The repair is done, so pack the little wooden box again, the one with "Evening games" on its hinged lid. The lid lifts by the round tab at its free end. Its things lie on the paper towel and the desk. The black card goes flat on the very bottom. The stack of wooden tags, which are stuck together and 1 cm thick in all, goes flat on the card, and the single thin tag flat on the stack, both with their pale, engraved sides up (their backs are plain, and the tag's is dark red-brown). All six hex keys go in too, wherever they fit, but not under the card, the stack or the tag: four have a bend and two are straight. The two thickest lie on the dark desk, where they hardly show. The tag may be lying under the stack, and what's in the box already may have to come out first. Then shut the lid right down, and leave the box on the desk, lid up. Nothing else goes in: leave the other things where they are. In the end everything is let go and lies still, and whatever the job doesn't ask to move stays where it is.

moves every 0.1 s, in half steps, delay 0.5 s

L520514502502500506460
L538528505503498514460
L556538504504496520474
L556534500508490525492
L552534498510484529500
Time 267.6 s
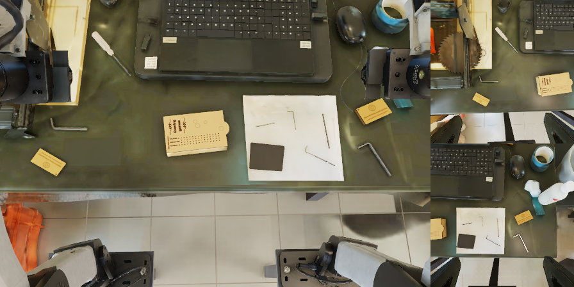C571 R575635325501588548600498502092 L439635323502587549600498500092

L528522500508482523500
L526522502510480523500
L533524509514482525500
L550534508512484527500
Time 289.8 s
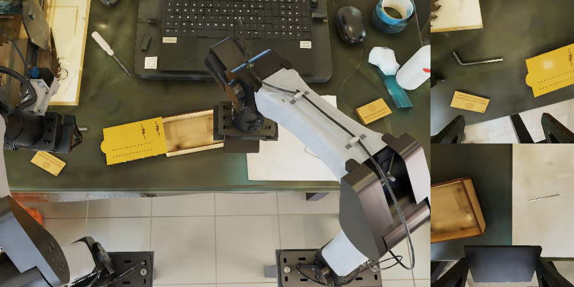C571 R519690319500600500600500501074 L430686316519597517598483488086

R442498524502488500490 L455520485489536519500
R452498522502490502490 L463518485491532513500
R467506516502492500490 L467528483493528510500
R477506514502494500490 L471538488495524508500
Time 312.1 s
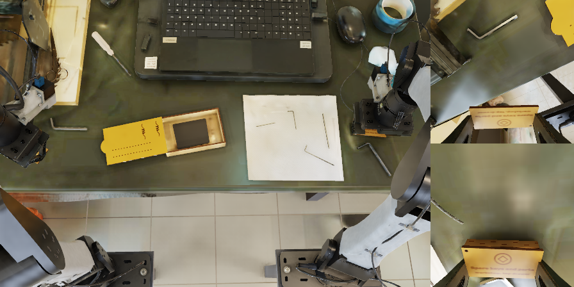C571 R594708328500600498600500495069 L418681309500600499587500451067

R492518493494502504490
R492518493494502504490
R492518493494502504490
R492518493494502504490
R492518493494502504490
R496496498500502500490
R498472504506502498490
R499456508512502497490
R501440512516502495490
R497424512514502495490
R493418508510500497490
R463410513510498497490
R433402517512496497490
R412422517512494497490
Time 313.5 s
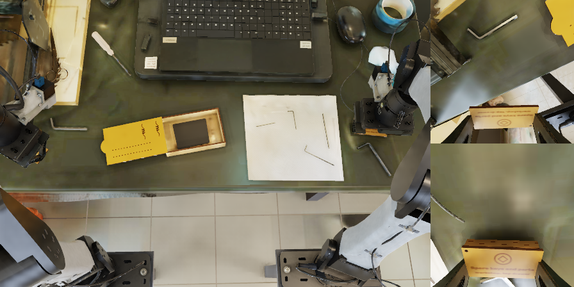C571 R594706328501600500600499495069 L418681309500600499587500451067

R410444517512496497490
R413464509508500497490
R437474505506504498490
R436480499504504498490
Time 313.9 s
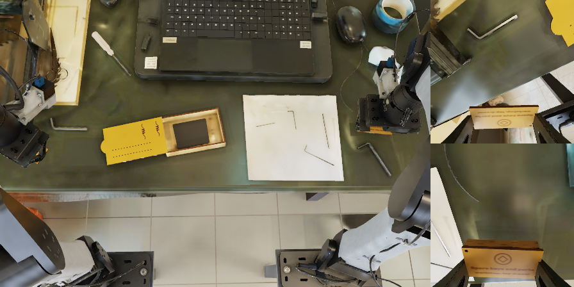C571 R591697326501600499600499496069 L418681309500600499587500451067

R428482493502502498490
R413484489502498498490
R436484491
R439486489500504498490
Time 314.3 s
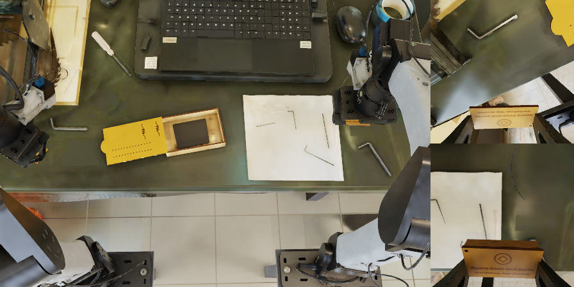C571 R576690328501600503600499502069 L418681309500600499587500451067

R433486489500502498490
R416486492502500498490
R436486495
R436484497502502500490
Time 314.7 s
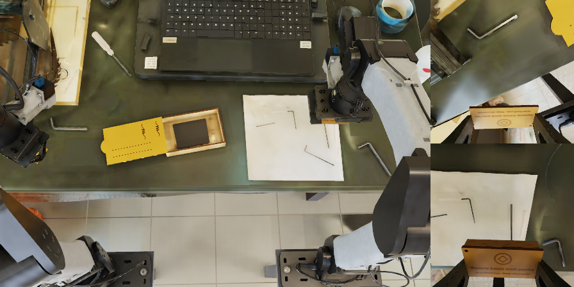C571 R564689328501600503600499505069 L418681309500600499587500451067

R430484499
R414484502502498500490
R431488505
R431490505
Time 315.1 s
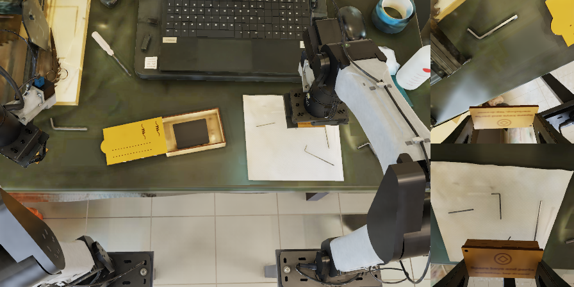C571 R553689325501600501600499508069 L418681309500600499587500451067

R424488502500502500490
R410488501500498500490
R430488503
R430490503
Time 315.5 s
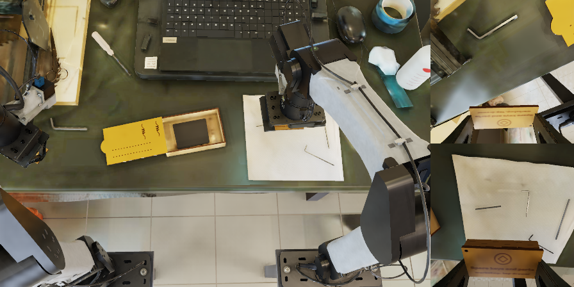C571 R541688324501600500599499510069 L418681309500600499587500451067

R422488500502502502490
R406490499502498502490
R428490499
R428490499502500502490
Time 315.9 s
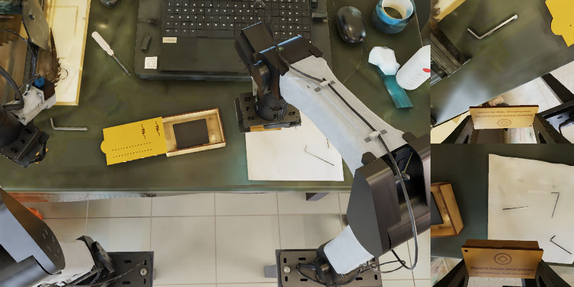C571 R530688323501600499599499513069 L418681309500600499587500451067

R420488498502500502490
R406490497502498502490
R424492494
R440506495500500502490
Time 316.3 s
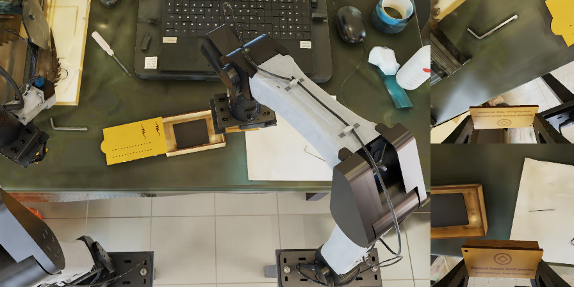C571 R518688323501600499599499516069 L418681309500600499587500451067

R448514498
R450520498500498500490
R452518498
R458510501
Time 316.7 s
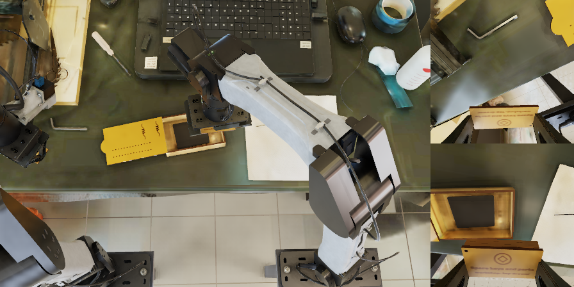C571 R506688322501600499598499518070 L418681309500600499587500451067

R466508503506500504490
R471508506506500504490
R478512502
R482516499
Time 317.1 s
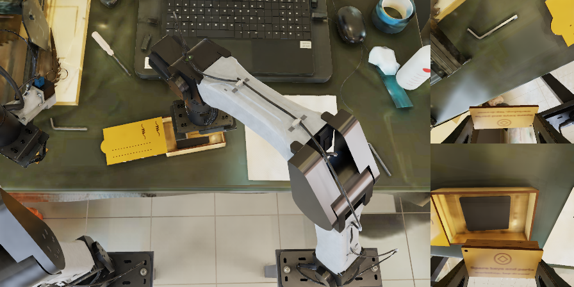C571 R501691321503600497598497519070 L418681309500600499587500451067

R484520495
R486524493498498500490
R491522491
R493518491
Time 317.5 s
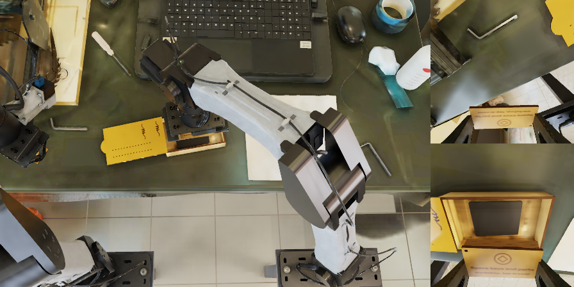C571 R497693322502600499598498520070 L418681309500600499587500451067

R493512491
R493510491
R493510491
R493510491
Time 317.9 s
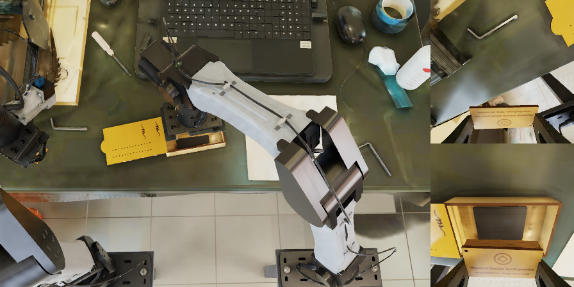C571 R496695322501600500598499520070 L418681309500600499587500451067

R493510491
R493510491
R493508491
R494504494
R496502498
hold
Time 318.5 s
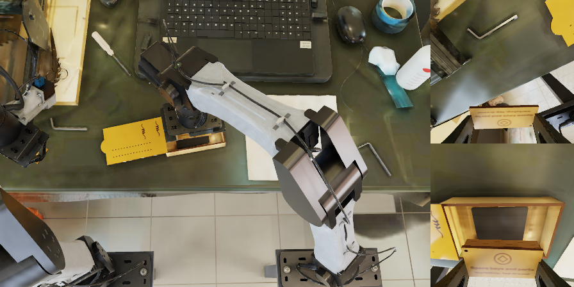C571 R496696322501600500598499520070 L418681309500600499587500451067

hold
R504518500
R510538501
R514544497
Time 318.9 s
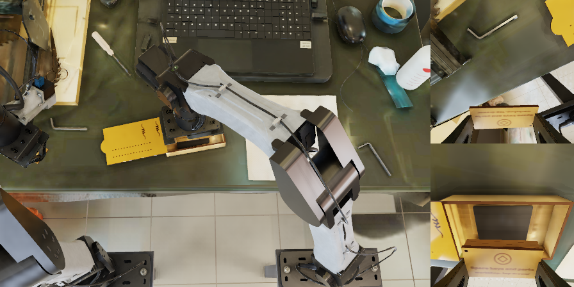C571 R495697321501600499598499521070 L418681309500600499587500451067

R512538499
R508524501
R506518502
R504512502
R504510502
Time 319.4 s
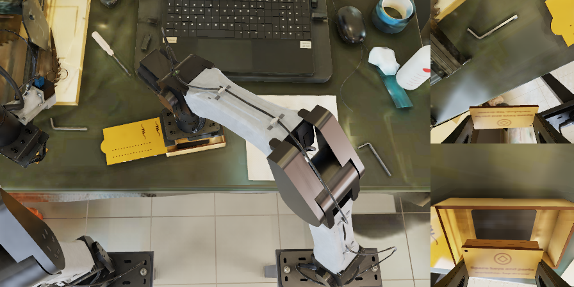C571 R495701321500600499598500521070 L418681309500600499587500451067

R504506502
R504504502
R504502504500500500514
R504500504500500500512
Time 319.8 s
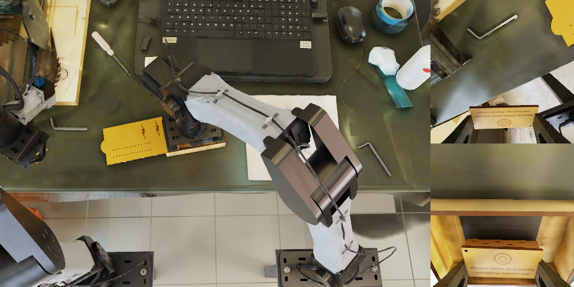C571 R496705320501600499598499521070 L418681309500600499587500451067

R504500502500500498510
R504500502
R504500504
R504500504
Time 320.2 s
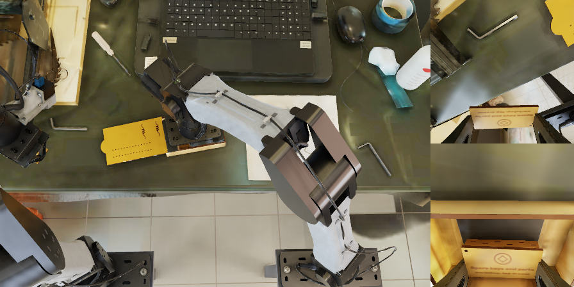C571 R496706320501600499598499521070 L418681309500600499587500451067

R501478508504500502500 L514500503500496500490
R499458512508500507500 L530502504500490500490
R497440512511500509500 L550504508500484500490
R495424514515500513500 L566506509498478500490
R503410514515500513500 L577510510498470498490
R517406511511498509500 L581512510498464500490
R515426509510498507500 L558510502498468500490
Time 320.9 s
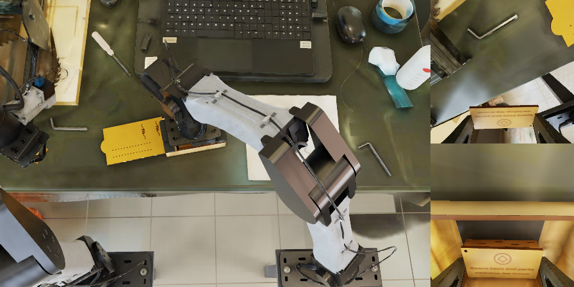C571 R496706320501600499598499521081 L418681309500600499588500452067

R533434515510496507500 L550508504500470500490
R555434514510494507500 L550508506500472500490
R575432510508492507500 L557508510500476500490
R588448503506490504460 L557510510500476500490
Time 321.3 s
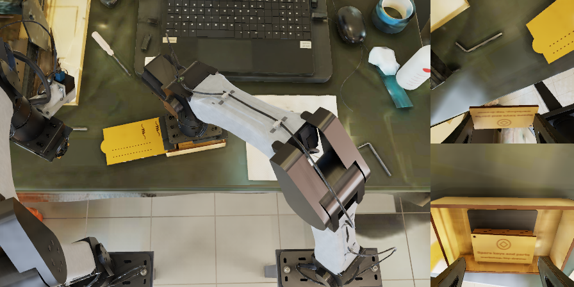C571 R496700320499600501598501521081 L429682311500600499590500457067

R590464497504488502460 L557510510500474500490
R593476493502486500468 L558512508500474500490
R567478495502488500486 L542512505498478500490
R565478495504486500493 L540514505498480500490
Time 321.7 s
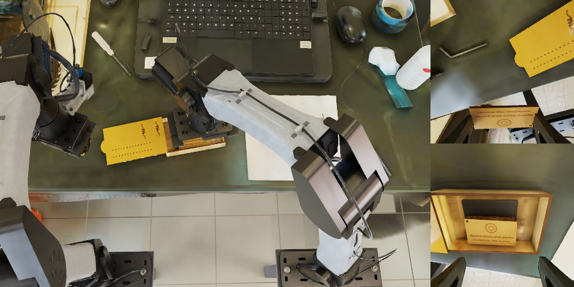C571 R502694321498600502598502521081 L438682312500600498594499467067

R573478493504486502500 L546516507496480500490
R591478493504488500500 L555518510496480500490
R566476497504488502500 L541516509496482502490
R564480497504486502500 L541514513498482502490
